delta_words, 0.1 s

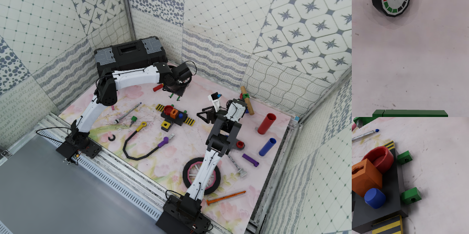R 135 900 614, -84 35 41, 53 46 71, 57. L 13 850 723, 21 87 44, 89 1 -45, 45. Camera 964, 0 84 55, 100 0 0

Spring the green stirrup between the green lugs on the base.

R right 0 tipaway 0 open 1 L right 20 down 30 tipaway 1 cw 2 tipright 1 close 45
